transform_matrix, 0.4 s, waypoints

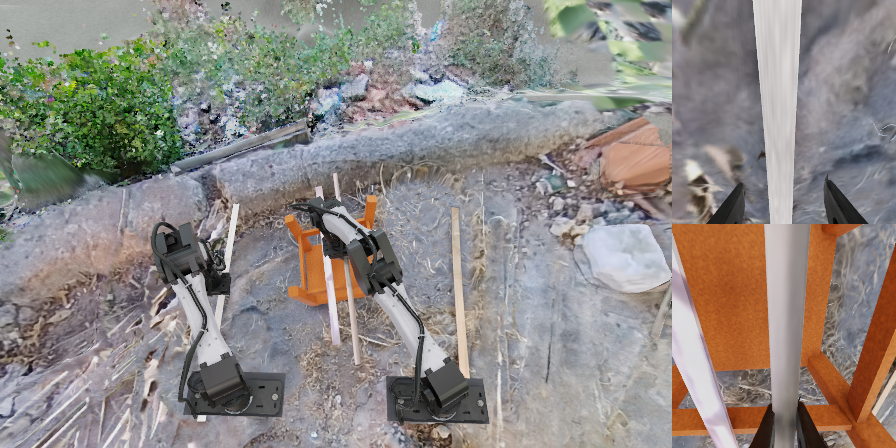R 440 -10 188, -1 -24 -97, 14 -96 24, 13. L 353 410 70, -4 -1 -100, 4 -100 1, 52. Camera -126 -22 1330, 51 4 -86, 3 -100 -2
right matrix: 0.991 0.136 -0.010 0.440 0.129 -0.962 -0.242 -0.010 -0.043 0.239 -0.970 0.188; gripper: 0.013
left matrix: 0.998 0.039 -0.042 0.353 0.038 -0.999 -0.013 0.410 -0.043 0.012 -0.999 0.070; gripper: 0.052

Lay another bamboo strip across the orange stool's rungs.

right matrix: 0.994 0.105 0.005 0.446 0.104 -0.970 -0.219 -0.001 -0.018 0.219 -0.976 0.154; gripper: 0.000
left matrix: 0.999 0.040 -0.036 0.356 0.040 -0.999 -0.012 0.413 -0.036 0.011 -0.999 0.035
